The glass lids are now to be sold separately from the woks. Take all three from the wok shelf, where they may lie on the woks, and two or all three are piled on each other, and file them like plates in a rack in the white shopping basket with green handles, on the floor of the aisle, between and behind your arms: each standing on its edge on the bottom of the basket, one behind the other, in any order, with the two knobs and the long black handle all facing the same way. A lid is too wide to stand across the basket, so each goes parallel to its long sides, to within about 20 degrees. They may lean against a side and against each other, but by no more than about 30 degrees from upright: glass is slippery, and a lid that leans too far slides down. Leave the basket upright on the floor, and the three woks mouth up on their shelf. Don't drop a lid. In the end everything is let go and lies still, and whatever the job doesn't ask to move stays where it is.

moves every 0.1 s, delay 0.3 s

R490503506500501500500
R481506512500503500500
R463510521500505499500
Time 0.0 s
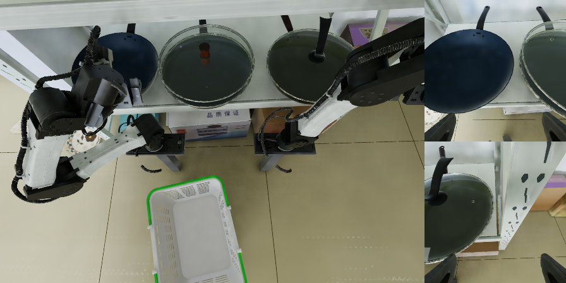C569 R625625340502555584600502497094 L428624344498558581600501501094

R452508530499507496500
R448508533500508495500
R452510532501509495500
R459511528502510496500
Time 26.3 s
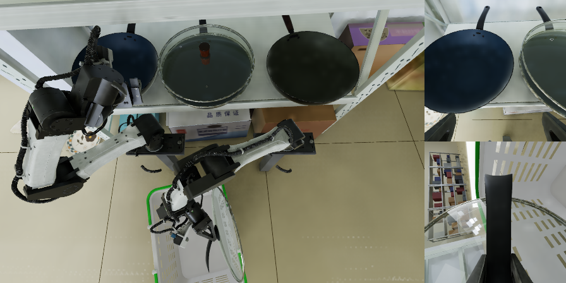C569 R490711232556538426475593529026 L428624344498558581600501501094

R509536503
R509531504
R509528504
R509527504502501497490
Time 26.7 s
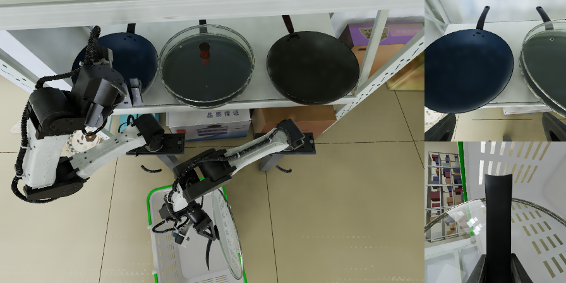C569 R490717232555538426475592528026 L428624344498558581600501501094

R510526504502501497490
R511526505502501497490
R512526506502501497490
R511524505502501497490
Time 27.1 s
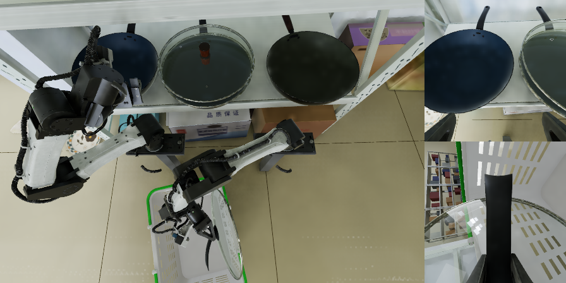C569 R489718232555538426474592528026 L428624344498558581600501501094

R509518504
R505509502
R502502501
hold
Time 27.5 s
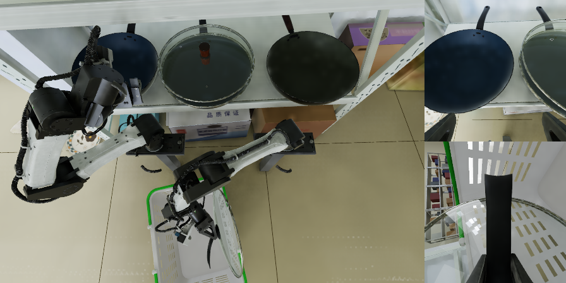C569 R491723233555538426476592530026 L428624344498558581600501501094

R501498501
R501498501
R501498501
R501498501
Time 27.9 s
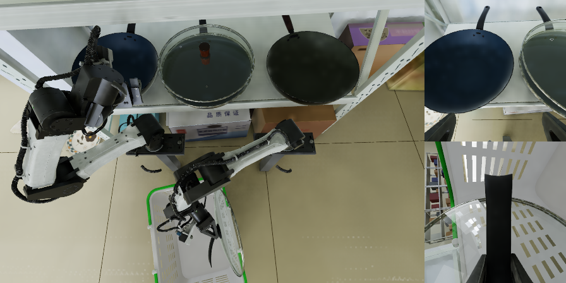C569 R492725233555538426476592530026 L428624344498558581600501501094

R500497500
R499497500
R499497500
R499497500
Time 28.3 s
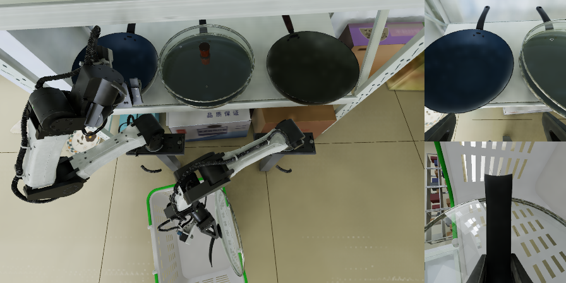C569 R492725233555538426477592531026 L428624344498558581600501501094

R496500499
R494503499
R494507499
R494511498
R498511500
R501510501
R502507502
R500505501
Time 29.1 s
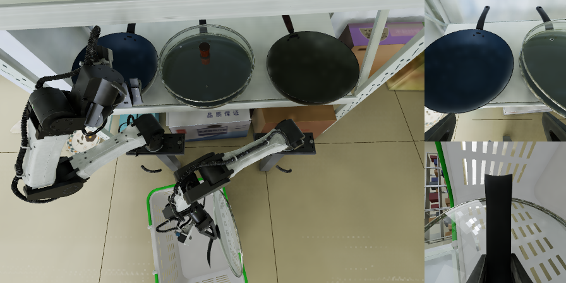C569 R490726232555538426475592529026 L428624344498558581600501501094

R500504501
R500504501
R500504500
R501503500
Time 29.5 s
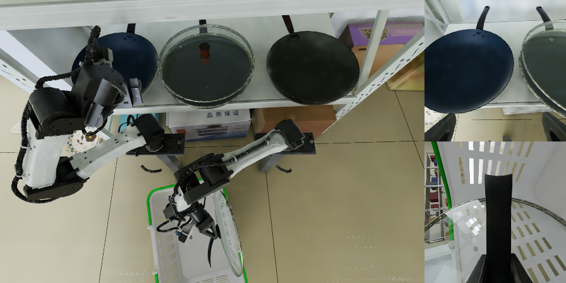C569 R491727232555538426475592529026 L428624344498558581600501501094

hold
hold
hold
hold
